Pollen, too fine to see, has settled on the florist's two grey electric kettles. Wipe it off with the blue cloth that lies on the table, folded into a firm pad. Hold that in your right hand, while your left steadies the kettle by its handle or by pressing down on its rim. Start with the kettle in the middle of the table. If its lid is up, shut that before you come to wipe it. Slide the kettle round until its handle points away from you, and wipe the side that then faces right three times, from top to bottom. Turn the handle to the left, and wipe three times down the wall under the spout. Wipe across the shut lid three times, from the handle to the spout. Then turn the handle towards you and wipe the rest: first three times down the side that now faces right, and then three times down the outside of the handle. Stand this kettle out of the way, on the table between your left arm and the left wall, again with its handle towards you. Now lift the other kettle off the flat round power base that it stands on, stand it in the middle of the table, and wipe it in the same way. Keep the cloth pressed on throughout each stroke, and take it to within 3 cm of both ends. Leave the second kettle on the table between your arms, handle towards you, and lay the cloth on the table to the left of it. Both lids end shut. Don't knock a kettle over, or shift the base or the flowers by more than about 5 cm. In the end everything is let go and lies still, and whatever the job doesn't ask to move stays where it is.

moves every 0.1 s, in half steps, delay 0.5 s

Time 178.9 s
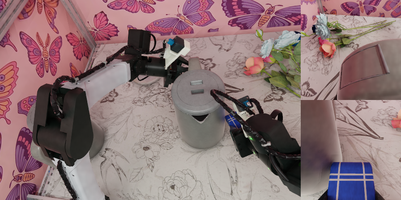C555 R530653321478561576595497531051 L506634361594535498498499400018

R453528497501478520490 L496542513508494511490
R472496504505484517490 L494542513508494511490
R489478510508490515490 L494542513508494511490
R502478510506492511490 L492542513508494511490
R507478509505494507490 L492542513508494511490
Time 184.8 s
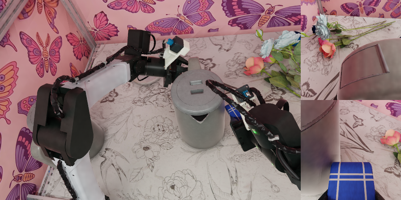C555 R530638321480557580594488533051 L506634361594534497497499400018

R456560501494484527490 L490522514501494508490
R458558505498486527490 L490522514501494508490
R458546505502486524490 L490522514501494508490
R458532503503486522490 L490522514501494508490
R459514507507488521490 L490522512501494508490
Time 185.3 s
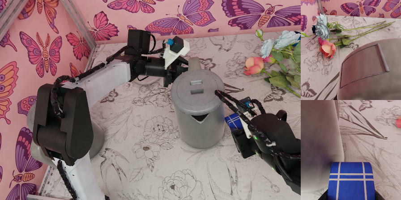C555 R530655320473562574594498535051 L506634361594534497497499400019

R478498512509494517490 L490522514499492508490
R492488511508496513490 L488522514499492508490
R502480512510500511490 L486522514499492508490
R508480513509502507490 L486524514499492508490
R512480512509504505490 L486524514499492508490
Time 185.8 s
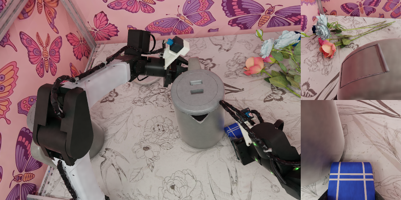C555 R530669319469564571593505536051 L506634361594534497497499400018

R514482512509504503490 L488524514499492508490
R516488510506504501490 L488524514499492508490
R515492508504504501490 L488524514499492508490
R515492508504504499490 L486524514499492508490
R515492506 L486524514499492508490
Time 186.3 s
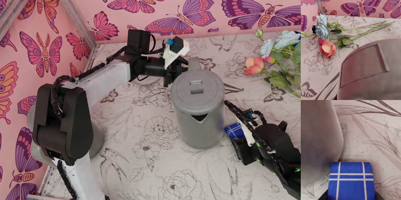C555 R531669320467561572593508536051 L506634361594534497497499400018

R511494502 L488524514499492508490
R506498499 L488524512499494508490
L488524512499494508490
R500504498 L488524512499494508490
R500504498 L488524512499492508490
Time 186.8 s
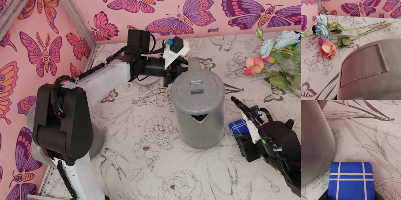C555 R534667322469560574594507534051 L506634361594534497497499400018

R500504498 L488524512499494508490
L488524512499494508490
R500504498 L488524512499494508490
L488524512499492508490
L488524512499494508490
L488524512499494508490
L488524512499492508490
L488494504498492500490
L487466494497492492490
L486450488496492486490
L475448484496478486490
L466448479496466488490
L460448476496456488490
L462448478498452488490
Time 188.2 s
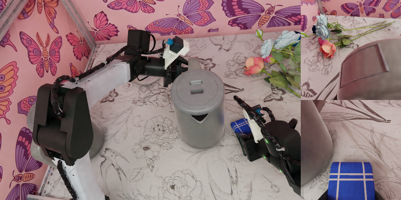C555 R535667322469560574594507534051 L506634361594534498498499400018

L461446482500448488490
L461446486500444488490
L461444486500442488490
L462444488502438486490
L458442490502436486490
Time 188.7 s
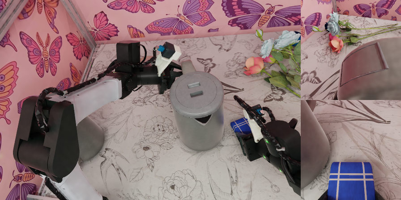C555 R535667322469559574594507534051 L499634358593533518519499402018

L456442491503434483490
L454442493503432481490
L450442492505430479490
L450442492505430479490
L448442490504428477490
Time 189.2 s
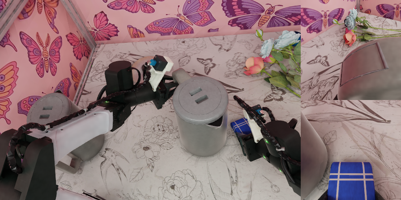C555 R535667322469559574594507534051 L492634352584534543545499411018

R500470500 L448442494504430475490
R500440500 L447444498506434475490
R500410500 L448446502506436475490
R497420507 L451444512506448475490
R511430494503502493490 L451448508506446475490
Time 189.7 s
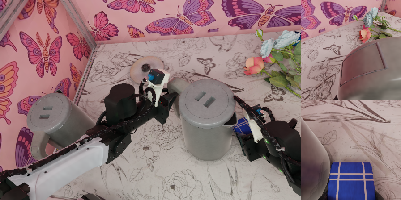C555 R535667322469559574594507534051 L488633343567535566571499429018

R525444480502500486490 L448450502506442475490
R531436479506500485490 L449450496506440477490
R526414486511500482490 L444460495507438479490
R519414491511502480490 L442468493505440481490
R515420492509502478490 L442472495503444483490
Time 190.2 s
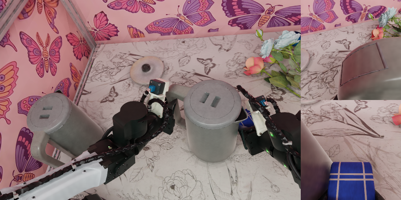C555 R535655323469556576594507533051 L485633338550535579585498447018

R513444492505502483490 L446472503504452485490
R511454490503502483490 L444480505501458492490
R509458491504502485490 L446488505500462498490
R503450493506502487490 L448494502500466502490
R504446497507502491490 L450498502499468506490
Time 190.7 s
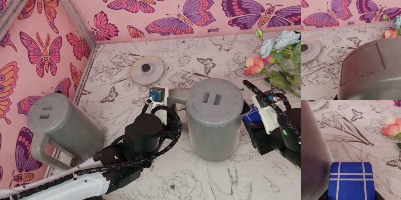C555 R538643320472554579594498535051 L484634333533535587594498465018

R504450497507504493490 L450502502499470508490
R506456497507504493490 L450506502498472511490
R505458495507502493490 L450510502498474511490
R506456497507502495490 L448514502496474513490
R504452497507502495490 L447518500495474517490
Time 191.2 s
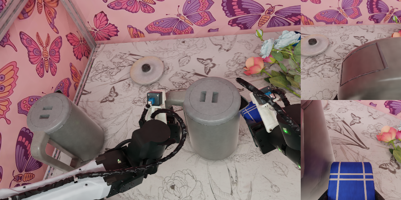C555 R538636319475555580593490536051 L481634331525536590597496475018

R504456497508502497490 L447520500495476517490
R504462497506504499490 L447520500495478517490
R506468499506504499490 L445520501495478517490
R504470499506504499490 L448520502495478517490
R504468499506502501490 L448518502497480517490
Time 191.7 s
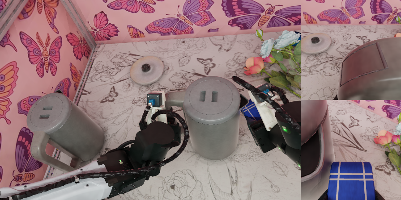C555 R538633318477555580592486536052 L481634330521536591598496479018

R504468499506502501490 L448518502497480517490
R504468499 L448520502497480517490
R504468501 L448520502497480517490
R504468501504502501490 L448520502497480517490
R504470499 L448518502497480517490
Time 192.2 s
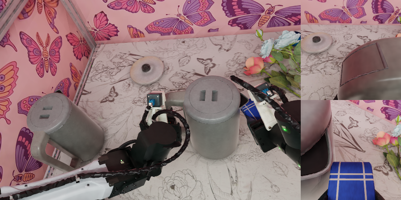C555 R538631318478555581592484536051 L481634330520536591598496480018

R504470499504502501490 L448520502497480517490
R504470499504502501490 L450518502497480517490
R504470501506502501490 L450518502497480517490
R502470502506502501490 L450518502497482517490
R502470502507502503490 L450518502497482519490
R502470502507504503490 L450518502497482519490
R502470502507504503490 L450518502497482519490
R502470502507502503490 L450518502497482519490
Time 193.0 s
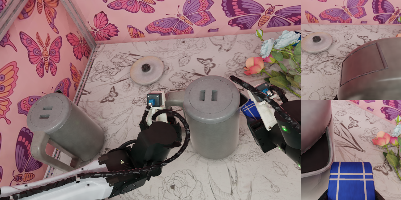C555 R538631318478555580592484536052 L481634330520536591598495481018

R502470502507502503490 L450518502497482519490
R502470502507502503490 L452518502497482519490
R502470502507502503490 L456518501497484519490
R502470502507502503490 L464518500497488517490
R502472502506502501490 L471518498494492515490
R502478502 L473518498494494515490
R502492500 L476518500496494515490
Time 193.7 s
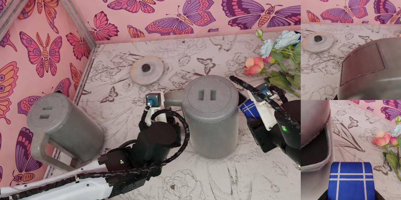C555 R538631318478555581592484536052 L479634330517536592599495484018

L478516499496494515490
R502502498 L478518499496494515490
L477518498494494515490
R477502481496506501490 L494528489493504519490
R450500467496512503490 L513536480492514524490
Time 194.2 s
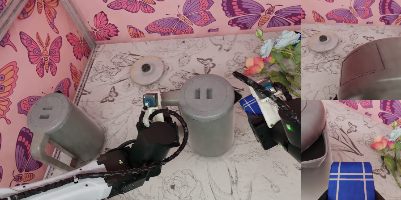C555 R538627319478552583592484535052 L478634330514536592599496486018

R448500468494514503490 L519536479492516526490
R450506482495506509490 L525536478490518524490
R431500487497490521490 L531536479489522520490
R437524488497484521490 L529534479489522518490
R441552487495480519490 L527532481489522518490
R445578484491478522490 L525532482489522518490
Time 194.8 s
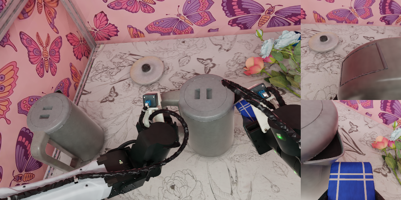C555 R535628315484553583593481531051 L478634330513535593599497487019

R450600480483476523490 L527534480486522516490
R452608477479474524490 L527536480486522516490
R454604477478476528490 L527536480486522516490
R454596479478476530490 L527538480484522517490
R456590481481478531490 L525538482484522517490
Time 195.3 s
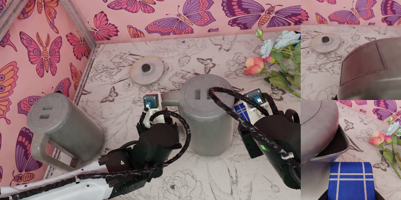C555 R534630315487551585595483525051 L477634330512535593599498488019

R459588482483480533490 L525540482484522517490
R460586480483482533490 L525540480484522517490
R461580482487482530490 L527540480484522517490
R463572486492484528490 L525540480484522517490
R464552490496486523490 L525540480484522517490
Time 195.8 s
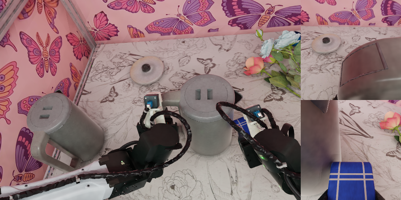C555 R534649313481557580596493527052 L477633330511534593599500488019

R466534491499486520490 L525540480484522517490
R498508498504494514490 L521542480485520519490
R530496499505502507490 L515542481485518519490
R555492501504508501490 L510538486487514518490
R549464500506506497490 L510538486487514518490
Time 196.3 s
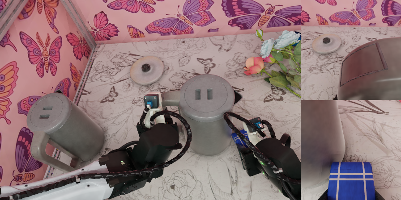C555 R534665311475562574596503529052 L477633330511534593599500488019

R534448495503502491490 L512538484487514518490
R520440487500496486490 L512536484486516516490
R515458490496496485490 L512534484486516516490
R514464488495498479490 L510536484486514516490
R514466488493500471490 L512538484487516518490
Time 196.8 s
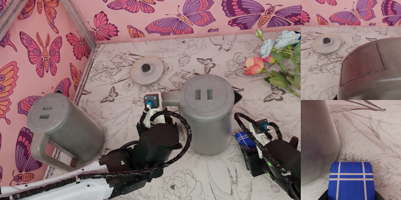C555 R538665312474558577596507527052 L477633330511534593599500488019

R510450488499502470490 L512538484487516518490
R509454493500502474490 L512538484487516518490
R507458493500502476490 L514538484487516518490
R503458495498504474490 L512538484487516518490
R493444497500504474490 L512538484487516518490
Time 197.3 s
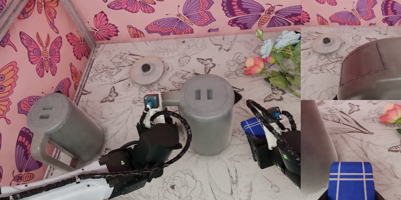C555 R540649313476554581596501528052 L477633330511534593599500488018

R496452499501504480490 L512538484487516518490
R482470501497502484490 L516538483486516516490
R467488499492500489490 L520536483486518516490
R469500499493498491490 L520536483486518516490
R455502497494492503490 L527532481486522514490
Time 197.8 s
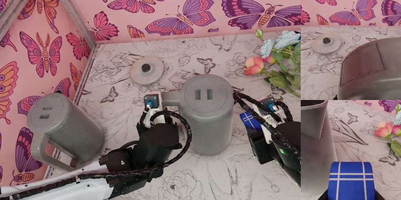C555 R536633314480551583595491529052 L477633330511534593599500488018

R434502492496482515490 L535530480485526510490
R438530490496482515490 L535530480486526512490
R442558489494480515490 L533532481486526512490
R445584484489478518490 L531530481486524512490
R448602480483476521490 L531530481486524512490
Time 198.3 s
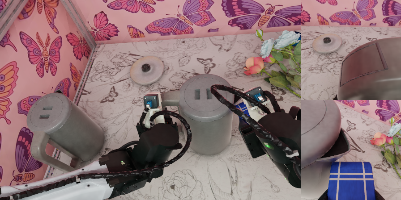C555 R534627314485552584595483528052 L477633330511534593599499489018

R452606477479474524490 L531532481486524512490
R454602477480474527490 L531532481486524512490
R454598479480476529490 L529532481486524512490
R456592481481478531490 L529530481486524512490
R459586482483480533490 L529532481486524514490
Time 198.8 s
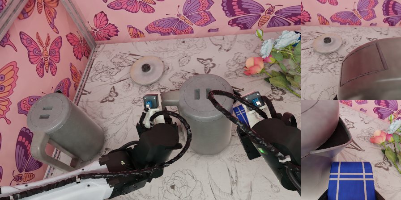C555 R533633315487552585596484524052 L477633330510534593599500489018

R461582484485482535490 L529534481486524514490
R463576486489484530490 L527534481486524514490
R464570488492486528490 L527532481486522514490
R466550489496486523490 L527534481486522514490
R466532491499486520490 L527536481484522515490
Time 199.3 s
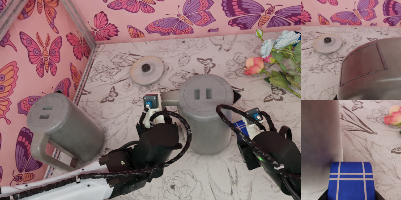C555 R533652313480558579596494528052 L477633330510534594599500490019

R487510496503492516490 L525534482486522514490
R502500498502496512490 L522534482486520514490
R514496498503498508490 L522536482486520514490
R520494497503500506490 L520536483486520514490
R524498496502502502490 L518536483484518517490
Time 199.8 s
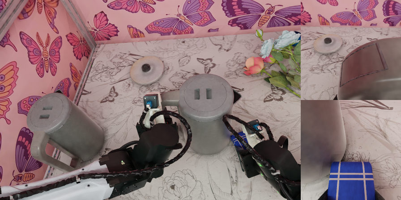C555 R533667311474562574595504530052 L477633330510534594599500490019

R525506494 L518536483484518517490
R525512490497500496490 L518538483484518517490
R526514488497502496490 L516538483486518516490
R524514488 L514538484486518516490
R526516488495502495490 L514540484484516517490
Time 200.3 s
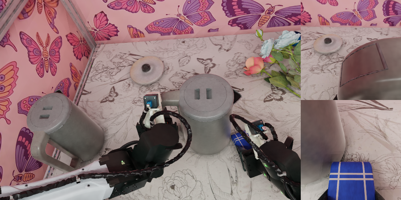C555 R534667311471559575595508530052 L477633330510534594599500490019

R522518488495502495490 L514540484484518517490
R514520486493500495490 L516540483484518517490
R512522484493498495490 L516540483484518517490
R512524484493498495490 L517542481484518517490
R512522484493498495490 L515540481484518517490
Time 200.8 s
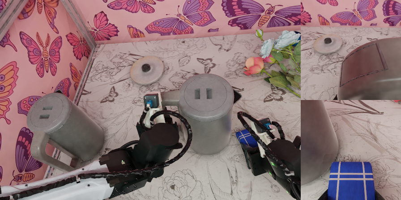C555 R538665312473557577596507528052 L477633330510534594599500490019

R512522484493498497490 L516540483484518517490
R512522484493500497490 L516540483484518517490
R512522484493500497490 L516542483484518517490
R510520486493498497490 L517540481484518517490
R510520486493498497490 L517540481484518517490
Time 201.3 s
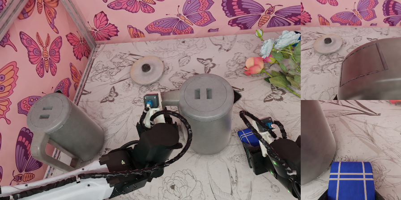C555 R538665312474557578596507527052 L477633330510534594599500490019

R510520486493500497490 L515540481484518517490
R508520485493498497490 L514540484484518517490
R508520485493498497490 L516540483484518517490
R510520486493500497490 L516542483485518519490
R510520486493498497490 L517542481484518517490
R508520485493498497490 L515540481484518517490
R508520485493498497490 L516538483486518516490
R508520485493498497490 L516540483484518517490
R508520485493498497490 L516542483484518517490
R508520485493498497490 L516540483484518517490
R508518487493498497490 L515540481484518517490
R505512491 L517540481484518517490
R503506495 L517540481484518517490
R502504498 L516542483484518517490
R502504498 L514540484484518517490
R502504500 L516540483484518517490
R503474506502502498490 L514536484486516514490
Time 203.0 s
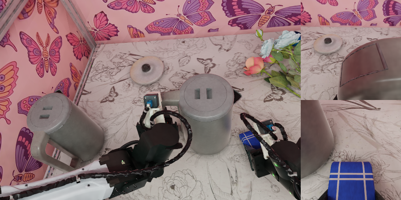C555 R540667311474559576596506528052 L477633330510534594599500490019

R504446514505502495490 L510534484488514512490
R503432520507502495490 L506532485488512512490
R501418522511502490490 L508532485488512512490
R506424515507502483490 L508532485488514512490
R509440509505504481490 L508532485488514512490
R507434505507504479490 L508532485488514512490
R502430500506504475490 L508532485488514512490
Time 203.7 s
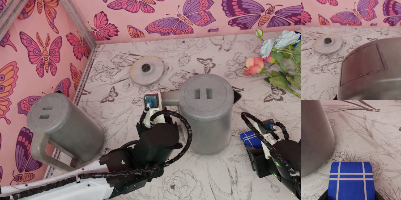C555 R539663311474558577596506529052 L477633330510534594599500490019

R502432500506504477490 L508532485488514512490
R499424504509504478490 L508532485488514512490
R496424503509506478490 L508532485488514512490
R494432501507506481490 L506530485490512512490
R476436504504504489490 L508530487490512512490
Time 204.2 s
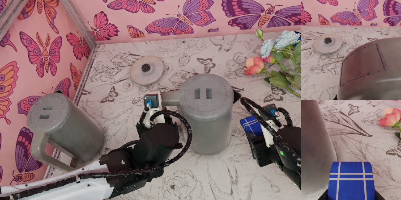C555 R538646314477554581596497529052 L477633330510534594599500490019

R462446506501502494490 L512528486489514510490
R448466502500494502490 L520526485489518508490
R435482498500488510490 L528526483489520506490
R441512497501484516490 L528524483489520508490
R445540497498482514490 L528524483489520508490
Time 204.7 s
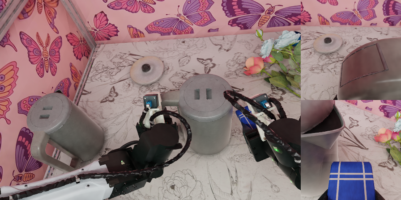C555 R535632314480551584595488530052 L477633330510534593599500489018

R446566494493482519490 L526524484489520508490
R448584492487480522490 L526524486489520508490
R450586492484478527490 L524526486489520508490
R450578494487480530490 L524524486489520508490
R453570495487482534490 L524526486489518510490
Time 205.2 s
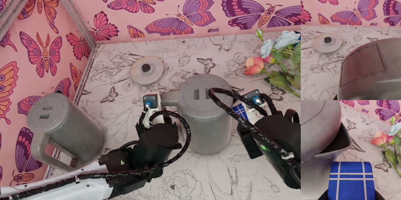C555 R533630315486551585595483526052 L477633330510534593599499490018

R453564499490484536490 L524526486489518510490
R454562501490486536490 L522526486489518510490
R456560501491486536490 L522526486489518510490
R456556501495486533490 L522526486489518510490
R456552503499486531490 L520526487489516510490
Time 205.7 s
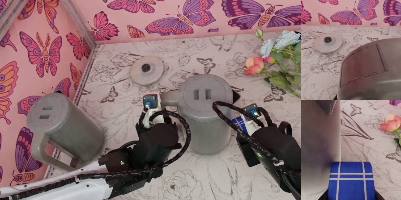C555 R533649314482558580595490529051 L476634330510534593599499490018

R457532507502488526490 L520526487489516510490
R457512511508490523490 L520526487489516510490
R490486514511498519490 L514526488489514510490
R521476517512504512490 L510528488490512512490
R547476517511510506490 L505528491490510514490
